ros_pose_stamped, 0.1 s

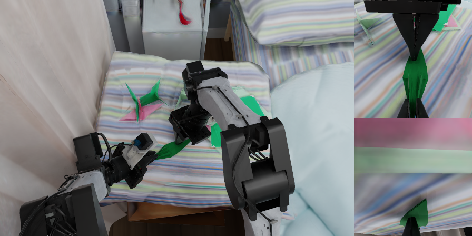R 376 9 16, -18 35 -92, -85 -52 -3, 0. L 335 83 25, 44 -73 -52, -86 -51 -1, 10. Camera 71 34 793, 44 -3 -90, -5 -100 0
right_pose: {position: {x: 0.3762, y: 0.0089, z: 0.0158}, orientation: {x: -0.857, y: 0.474, z: 0.169, w: 0.114}}
right_gripper: {position: 0.0000}
left_pose: {position: {x: 0.3348, y: 0.0828, z: 0.0254}, orientation: {x: 0.757, y: -0.435, z: 0.426, w: 0.236}}
left_gripper: {position: 0.0099}

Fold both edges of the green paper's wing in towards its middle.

right_pose: {position: {x: 0.3742, y: 0.0035, z: 0.0069}, orientation: {x: -0.858, y: 0.477, z: 0.163, w: 0.100}}
right_gripper: {position: 0.0001}
left_pose: {position: {x: 0.3282, y: 0.0795, z: 0.0189}, orientation: {x: 0.752, y: -0.434, z: 0.427, w: 0.252}}
left_gripper: {position: 0.0087}
